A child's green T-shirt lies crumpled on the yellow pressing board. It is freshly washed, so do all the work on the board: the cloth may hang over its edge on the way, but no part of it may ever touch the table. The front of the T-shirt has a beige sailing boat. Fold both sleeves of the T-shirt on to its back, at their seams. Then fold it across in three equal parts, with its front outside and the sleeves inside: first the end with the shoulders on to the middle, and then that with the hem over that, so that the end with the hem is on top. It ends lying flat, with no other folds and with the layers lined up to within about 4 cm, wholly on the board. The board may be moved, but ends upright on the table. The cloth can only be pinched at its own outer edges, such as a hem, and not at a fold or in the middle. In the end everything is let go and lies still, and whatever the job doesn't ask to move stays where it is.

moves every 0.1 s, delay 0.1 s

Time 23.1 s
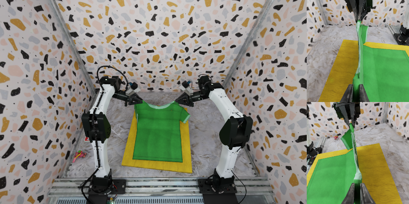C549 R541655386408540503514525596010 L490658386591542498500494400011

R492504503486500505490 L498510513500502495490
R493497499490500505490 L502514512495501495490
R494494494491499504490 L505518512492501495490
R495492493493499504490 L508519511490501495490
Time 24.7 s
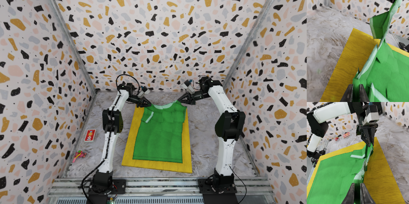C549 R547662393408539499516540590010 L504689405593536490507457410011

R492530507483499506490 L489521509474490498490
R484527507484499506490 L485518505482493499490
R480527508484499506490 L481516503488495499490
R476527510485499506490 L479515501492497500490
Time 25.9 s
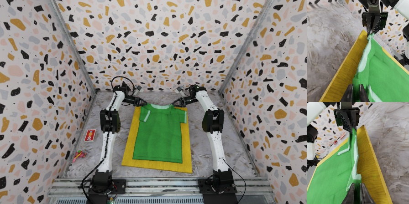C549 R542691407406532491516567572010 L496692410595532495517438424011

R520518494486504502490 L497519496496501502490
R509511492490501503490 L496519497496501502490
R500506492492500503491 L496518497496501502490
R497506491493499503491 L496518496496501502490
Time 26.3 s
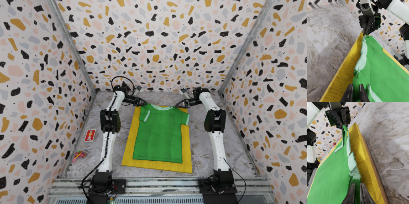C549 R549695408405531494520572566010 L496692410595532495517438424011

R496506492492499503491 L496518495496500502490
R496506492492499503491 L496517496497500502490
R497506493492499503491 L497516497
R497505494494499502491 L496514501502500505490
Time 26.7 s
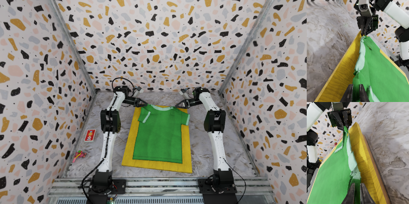C549 R549695408405530493519575564010 L497692409596528493514433427011

R498504496 L496514502502500506490
R498504497 L496514502503500506490
R498504497 L496513502503500506490
R498504498 L496513502503500507490
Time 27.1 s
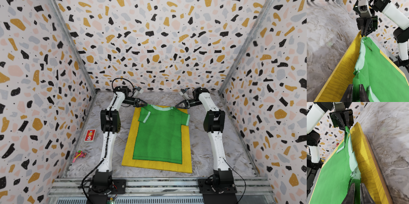C549 R549695407404528492517576563010 L497693409596527493514433427011

R498504498 L496513502502500507490
R498504498 L496514502502500507490
R498504498 L495513502503500507490
R498504498 L495514501502500506490
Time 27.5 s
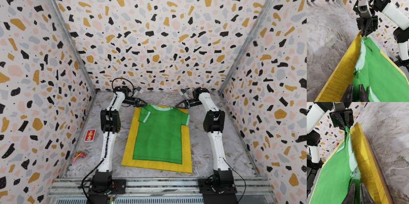C549 R549695407404528492517576563010 L496692409596527494514433427011

R498504498 L495514501502500506490
R498504498498500499525 L496514501502500506524
R498504498498500499525 L496514501502500506524
R498506498498500499519 L497512500501500505518
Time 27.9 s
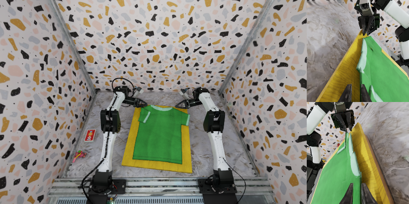C549 R549693407404526492516578561023 L496694409595530494515435426024

R500500500500500500500 L500500500500500500500
R500500500
hold
hold
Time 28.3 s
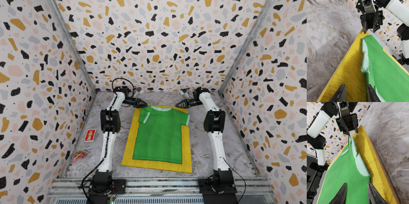C549 R549692406403523492514579559033 L496694409595530494516435425033

hold
hold
hold
hold
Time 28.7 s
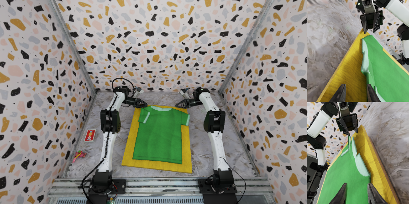C549 R549692406403523492514579559033 L496694409595530494516435425033

hold
R507491501501502499500 L493490504501498500500
R513480502502504499500 L487480507501496500500
R518473501502507496500 L484472509503495501500
R523465501502510494500 L481464510504494500500
R525464499503515485495 L483465507507495503495
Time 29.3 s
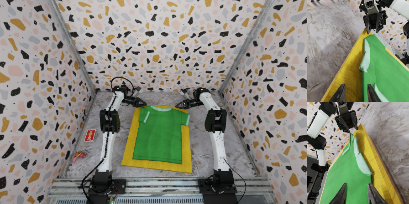C549 R549692404404525492517582555033 L493694411594534497519439423033

R526463500506521478495 L487467503511497506495
R524467499506525471500 L491466500516500510500
R523471503507528466500 L492463499521503512500
R523478506506530464500 L493464500524505514500
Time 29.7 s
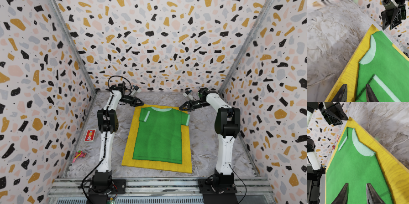C549 R555688396412547504544578544028 L489694412590543501527446420029

R521486502503531462500 L492467499524506515500
R523490499502533462500 L492469498523507516500
R526491497502534461500 L493468497523508516500
R530493494502535462500 L494469496523508516500
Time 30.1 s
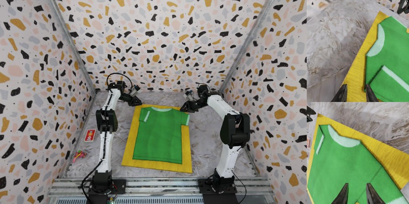C549 R557688391440577518579555528028 L485695414581558506530468410029

R533495493503536462500 L495471496522508515500
R536499488503537462500 L495474496522508515500
R537499486503537462500 L495477500523508515500
R537497485504537462500 L495481501523508515500
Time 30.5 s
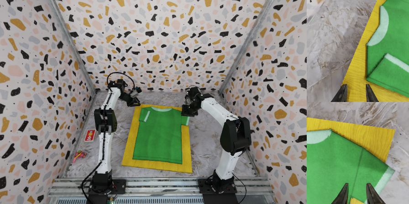C549 R561692385481595525598519503028 L482695412570571510525489404029

R538495484505537461500 L495480503523508515500
R533493492506529472500 L498476504519505509500
R527491501506520483500 L501472506514503504500
R521485508508513492500 L503470505510501499500
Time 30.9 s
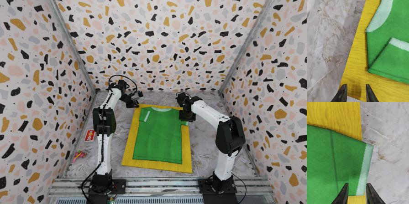C549 R565696377520596522596484479028 L479698411558580516518507402029

R515482511508509496500 L505469503507501497500
R511482512508506498500 L506469501506501496500
R509483513508505500500 L507469500505500496500
R507487510506504500500 L506470500505500496500
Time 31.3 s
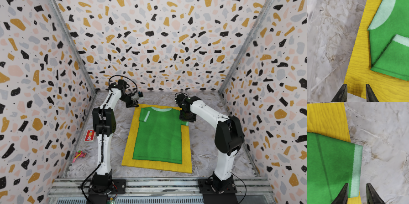C549 R568695378527594523594480472028 L478698412557580518517510402029

R505490507505502500500 L506474500504500496500
R501491504504501501500 L506484500502500496500
R499494502 L505495499500500497500
R498494501 L503504498498500498500
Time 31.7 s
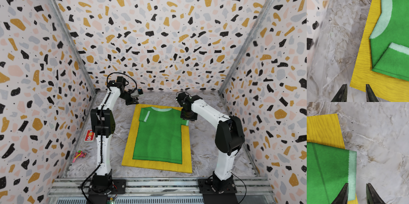C549 R570694380529593524593479469028 L479689413558578523517516403029

R499495501 L501506499
R499496500 L500506499
L499506499
R500502499 L499506499
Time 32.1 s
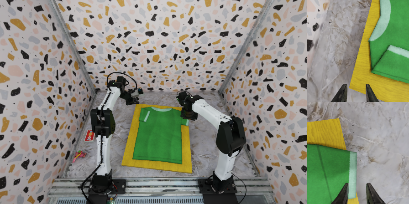C549 R570692380528592527593481468028 L480689413560577523517516403029

R500503499 L499506499
R500503499 L499506500
R500503498 L499504500
R500503498 L499503501
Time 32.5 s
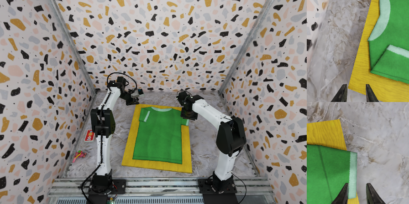C549 R570691380527592527593482468028 L480690412560577522517515403029

R500503498 L499503500
R500503498 L499503500
R500503498 L499503500
R500502499 L499502500
L499502501
L499502501
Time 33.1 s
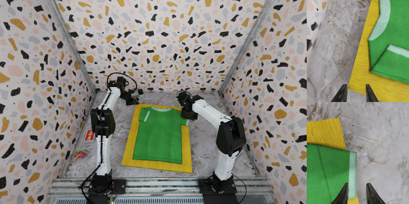C549 R570692380527592527593482468028 L480690412560577522517515403029

R499506500499499500500
R499510500
R499512500499498500500
R499513501
R498511502500497500500
R498511503
